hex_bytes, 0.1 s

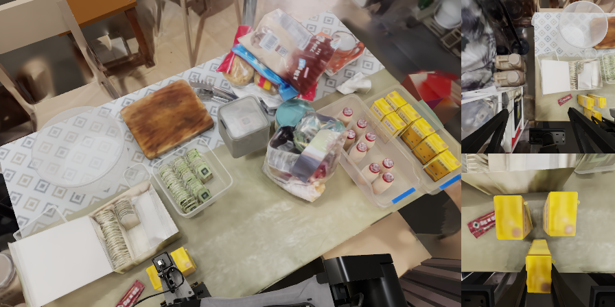R -92 751 28, -15 94 29, 87 -1 49, 30. L -402 522 11, -23 88 41, 87 1 49, 92. Camera 828, 0 90 44, 100 0 0

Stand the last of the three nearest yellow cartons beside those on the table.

80A8048007FA8018157FF800800800800800800000
